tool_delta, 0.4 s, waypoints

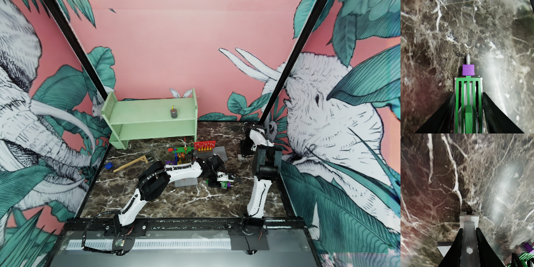R 302 840 512, 0 100 -1, 2 -1 -100, 20. L 139 869 328, 52 85 -8, -14 0 -99, 46. Camera 891, 2 77 63, 100 -2 0

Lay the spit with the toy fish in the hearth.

R501500497501501500480 L500500500500500500454
